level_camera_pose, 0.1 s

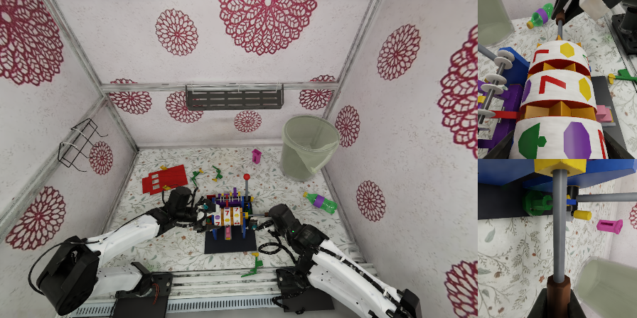R 139 737 335, -19 70 69, -5 -71 70, 17. L -86 737 322, 85 51 14, 6 16 -98, 72. Camera 884, 0 76 65, 100 0 0
R535684334481570569495429570017 L479684331585551514506516402072

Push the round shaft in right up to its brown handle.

R532684334478569569496429570014 L479684331585551514506516402069
